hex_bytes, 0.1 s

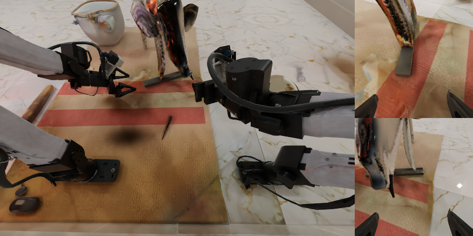R 101 300 307, -29 40 87, 95 0 32, 91. L -215 378 389, 77 51 39, 46 -2 -89, 90. Camera 454, -1 88 48, 100 1 0

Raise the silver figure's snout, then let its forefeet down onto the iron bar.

done
